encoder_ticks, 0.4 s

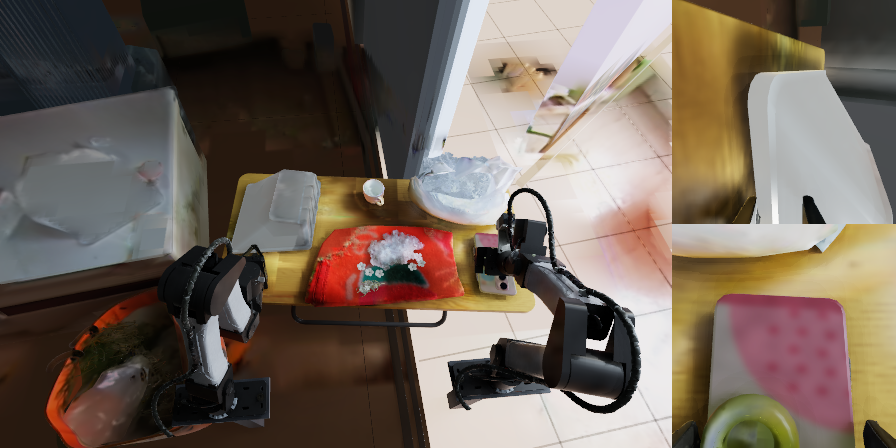R joints -15 73 28 -14 -4 -7, 275 -371 33, 51 -6 -86, -13 -99 0, 92. L joints -20 113 13 78 -19 -96, 354 242 22, 93 2 -36, 36 -2 93, 26. Camera -141 48 968, 51 -2 -86, -8 -100 -2
1878,2879,2363,1888,2003,1974,92,1824,3335,2198,2933,1827,950,26

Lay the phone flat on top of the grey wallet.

1878,2887,2353,1891,2004,1973,93,1826,3342,2204,2948,1831,945,28
